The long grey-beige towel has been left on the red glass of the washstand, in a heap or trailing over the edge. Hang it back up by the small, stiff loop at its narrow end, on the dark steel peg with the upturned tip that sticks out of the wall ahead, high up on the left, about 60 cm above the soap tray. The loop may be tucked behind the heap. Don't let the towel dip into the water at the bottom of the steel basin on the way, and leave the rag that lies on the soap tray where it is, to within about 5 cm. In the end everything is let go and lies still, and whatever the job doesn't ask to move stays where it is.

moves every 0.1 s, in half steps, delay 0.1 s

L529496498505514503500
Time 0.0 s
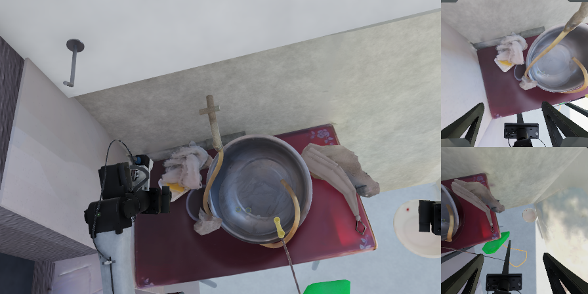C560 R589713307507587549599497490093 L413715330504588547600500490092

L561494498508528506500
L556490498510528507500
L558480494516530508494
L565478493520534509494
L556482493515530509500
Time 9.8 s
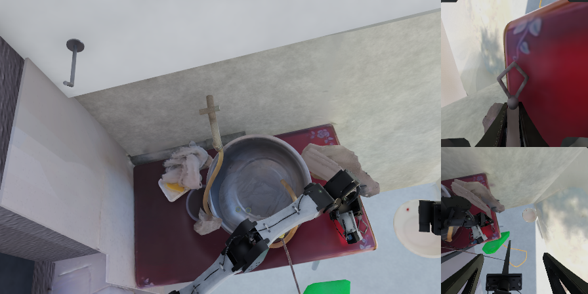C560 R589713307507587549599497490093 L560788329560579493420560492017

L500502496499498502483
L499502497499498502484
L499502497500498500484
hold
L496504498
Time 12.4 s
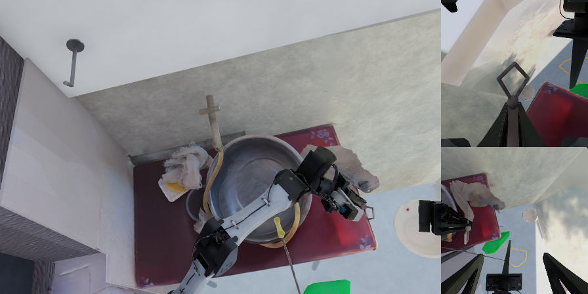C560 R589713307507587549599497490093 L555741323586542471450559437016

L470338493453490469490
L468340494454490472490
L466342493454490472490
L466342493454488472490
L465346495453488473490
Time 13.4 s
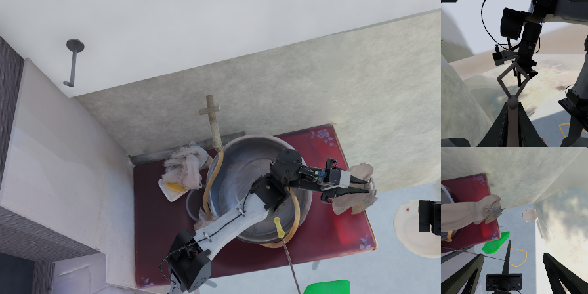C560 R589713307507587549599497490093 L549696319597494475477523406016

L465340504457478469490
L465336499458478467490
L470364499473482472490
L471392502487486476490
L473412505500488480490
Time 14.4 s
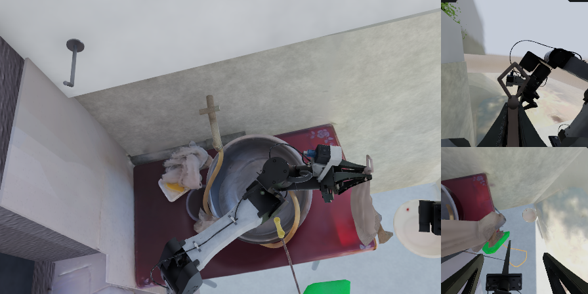C560 R589713307507587549599497490093 L546677320597477491489493401015

L485456495509496491490
L496484500506498496490
L505506504
L506516505
L506516505
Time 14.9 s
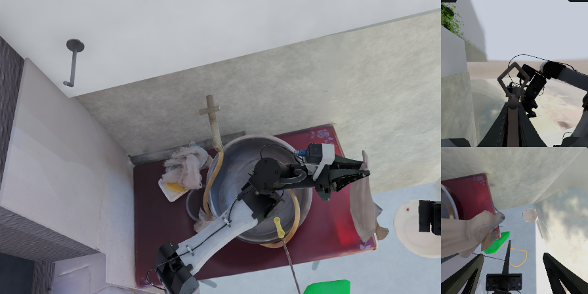C560 R589713307507587549599497490093 L543668318595471491491499400015

L507516503
L507516503
L506516505
L506514505
L496468494498492495490
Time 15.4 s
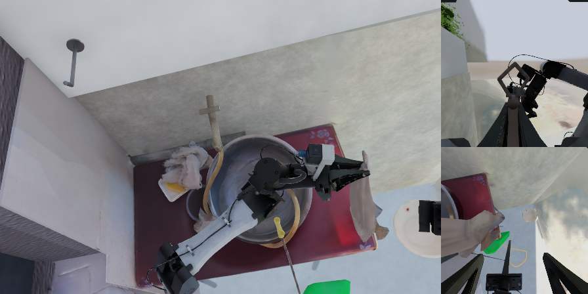C560 R589713307507587549599497490093 L543668318595471491491500400015

L485422484498486486490
L471376477499478479490
L458336463502474472490
L456360466506480474490
L445352466507478470490
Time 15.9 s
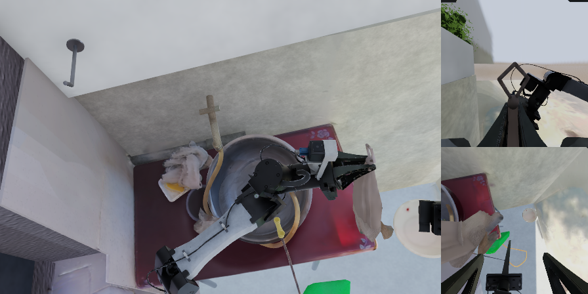C560 R589713307507587549599497490093 L543654316593464501501499400015

L444354469504474473490
L437350466501470474490
L422340459505466471490
L403344461507462470490
L418386473507470477490
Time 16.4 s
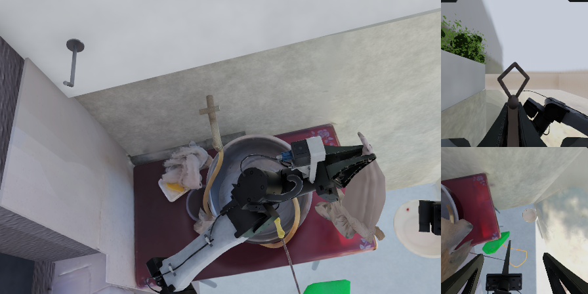C560 R589713307507587549599497490093 L536632311588454514516500401015

L411392474506468478490
L402402478503464484490
L388398476505458485490
L375404479506458483490
L372412482508460484490
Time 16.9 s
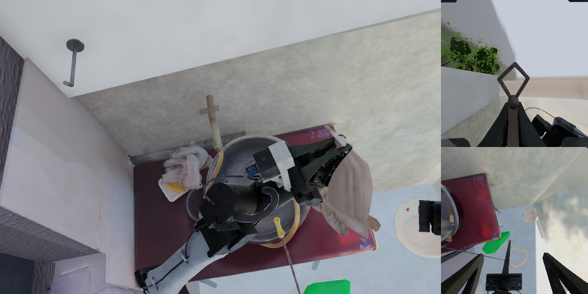C560 R589713307507587549599497490093 L520612307577445532539501408015

L380428488506464487490
L392446496503464493490
L399462503501464498490
L400470511498464499490
L395472513498464499490
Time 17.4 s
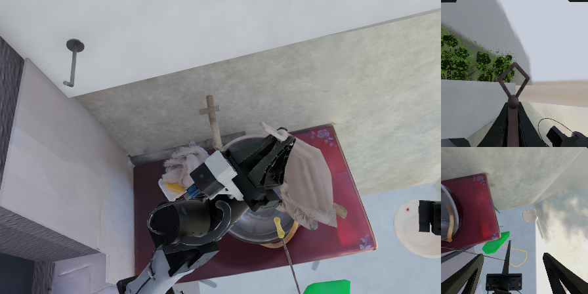C560 R589713307507587549599497490093 L501602307566442547559501419015

L389474516498464499490
L386476517500464500490
L416480509501474498490
L421488509500476500490
L422498516496476503490
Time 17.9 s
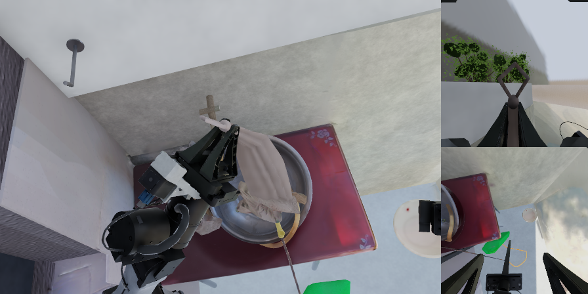C560 R589713307507587549599497490093 L483598310554441560574500433015

L414506524495474506490
L438504515496482505490
L441510517494484504490
L442520526493484506490
L433526535490482507490
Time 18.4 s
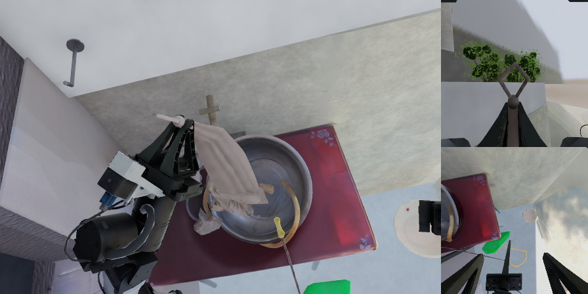C560 R589713307507587549599497490093 L468597314545443569584500446015

L454522523491492505490
L460524519491498505490
L459532527488498507490
L450538536485496508490
L470530526489502506490
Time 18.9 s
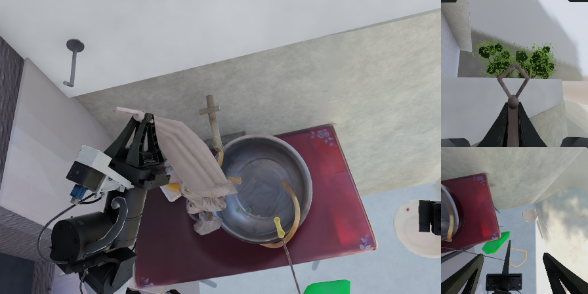C560 R589713307507587549599497490093 L451600320534448579592499460015

L471532524489504504490
L462536529487502505490
L450542536484500506490
L469534528487504505490
L471536528485506504490
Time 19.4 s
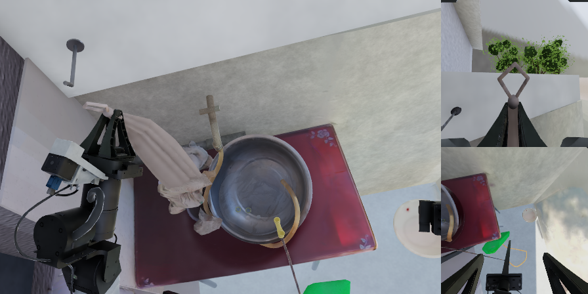C560 R589713307507587549599497490093 L435604325525453585596499472015

L462540533482504505490
L446544539480500504490
L467538533484504501490
L469544538484506501490
L460550543481502502490
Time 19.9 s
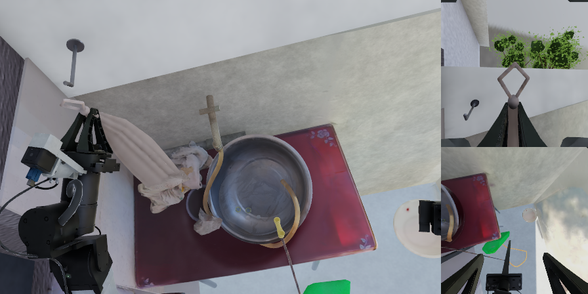C560 R589713307507587549599497490093 L423609330519459589598500479015

L446552545479498501490
L464542534484502501490
L464548545480504500490
L454558556478502499490
L442564563477498498490
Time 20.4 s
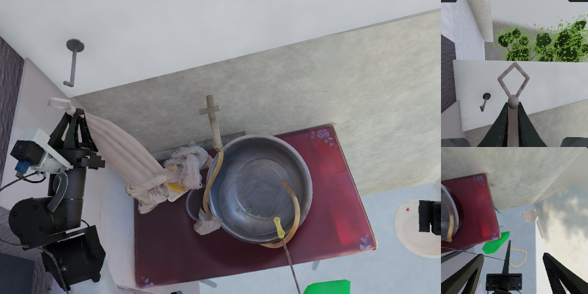C560 R589713307507587549599497490093 L413613334514464592599501486015

L457558555479500497490
L457560555479500497490
L452564555478498499490
L446568559477496498490
L454564556478498499490
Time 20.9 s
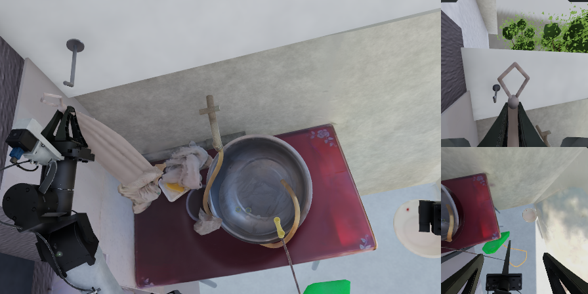C560 R589713307507587549599497490093 L402621342507474596600500493015

L457564553478498499490
L464558545480498500490
L468554540483498499490
L470550537483500499490
L473548534486500498490
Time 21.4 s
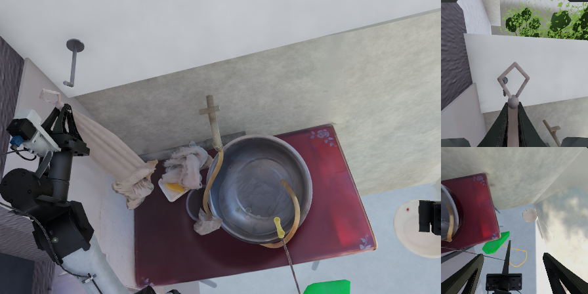C560 R589713307507587549599497490093 L396627348504481598600500496015

L477544531486500498490
L481538526488502497490
L482536525490500498490
L479536526488500497490
L481538526488500497490
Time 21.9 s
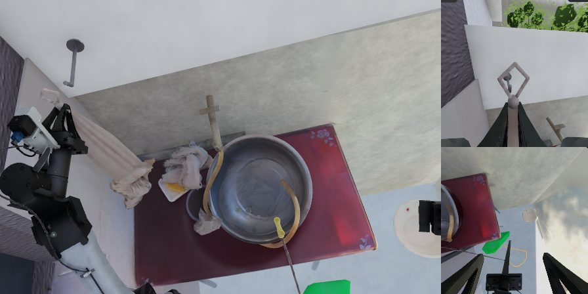C560 R589713307507587549599497490093 L393630351502484599600500498015

L482534525490502498490
L487528518492502498490
L489526515492502498490
L491526515493502497490
L491524515493502497490
